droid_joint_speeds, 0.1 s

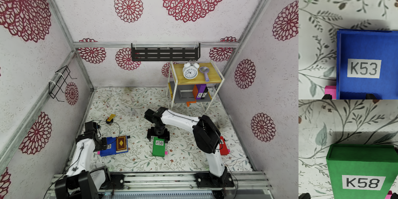R joints 50 120 94 -69 -13 55, 218 5 61, -21 6 -98, -12 -99 -3, 92. L joints 16 62 33 -50 1 5, 182 357 62, 22 5 -97, 19 -98 -1, 36. Camera -122 64 880, 64 -1 -77, -2 -100 0

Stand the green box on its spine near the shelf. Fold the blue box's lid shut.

[0.00, 0.01, 0.03, -0.02, 0.00, -0.02, 0.00, -0.02, -0.01, -0.01, 0.01, -0.01, -0.01, 0.62]
